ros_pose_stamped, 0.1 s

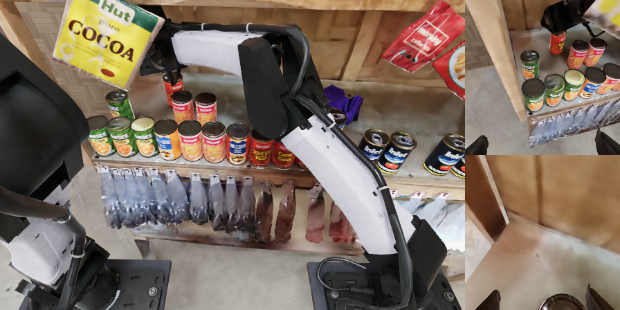R 535 215 131, 80 29 -53, 35 -94 2, 68. L 203 355 222, 84 -26 -48, -29 -96 1, 86. Camera -129 12 494, 67 1 -74, 2 -100 0
right_pose: {position: {x: 0.5350, y: 0.2149, z: 0.1314}, orientation: {x: -0.860, y: -0.161, z: -0.478, w: 0.078}}
right_gripper: {position: 0.0679}
left_pose: {position: {x: 0.2026, y: 0.3553, z: 0.2219}, orientation: {x: 0.850, y: -0.127, z: 0.505, w: 0.079}}
left_gripper: {position: 0.0856}

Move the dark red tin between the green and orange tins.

right_pose: {position: {x: 0.5416, y: 0.2050, z: 0.1343}, orientation: {x: -0.866, y: -0.143, z: -0.473, w: 0.076}}
right_gripper: {position: 0.0686}
left_pose: {position: {x: 0.2025, y: 0.3554, z: 0.2220}, orientation: {x: 0.850, y: -0.127, z: 0.505, w: 0.079}}
left_gripper: {position: 0.0859}
